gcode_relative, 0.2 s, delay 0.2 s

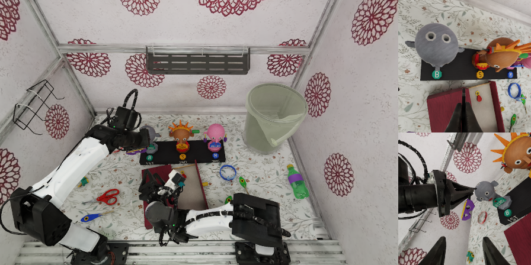R 211 105 234, 94 33 1, 17 -47 -86, 45. L 366 148 230, 53 -26 -81, 3 -95 32, 3. Camera -134 -58 887, 64 -1 -77, -1 -100 1

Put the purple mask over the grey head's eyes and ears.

T1 G91 G1 X0.0 Y0.0 Z0.0 A0.0 B0.0 C0.0 S43.4
T2 G91 G1 X-15.8 Y-14.4 Z4.9 A-1.3 B-0.4 C0.1 S0.0
